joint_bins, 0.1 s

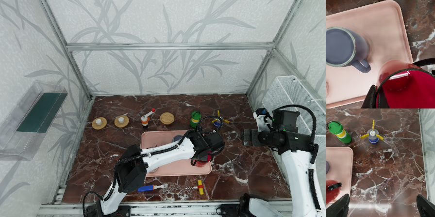R joints -13 60 68 -62 -7 -12, 259 -343 242, 57 0 -82, 1 -100 1, 95. L joints -65 120 108 -63 -22 -52, 241 -94 126, 40 -6 -91, -21 -98 -3, 6. Camera -116 57 889, 64 -1 -77, -1 -100 0

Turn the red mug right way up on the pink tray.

128 128 128 128 128 128 255 128 129 130 127 128 127 0
